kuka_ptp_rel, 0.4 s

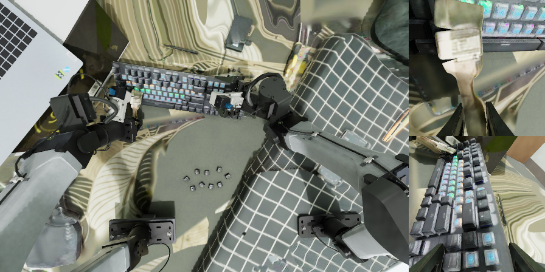R joints 30 134 70 37 -28 -43, 444 53 82, 44 80 -41, 86 -24 45, 75. L joints 10 107 56 -26 18 18, 352 311 61, 26 -27 -93, -20 -95 23, 26. Camera 317 99 605, -3 -1 -100, -3 -100 1

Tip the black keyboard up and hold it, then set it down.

R: GRIP(62.3)
L: PTP_REL {A1 -4.59, A2 -0.13, A3 -0.53, A4 -0.33, A5 0.51, A6 -2.97}
L: GRIP(0.0)
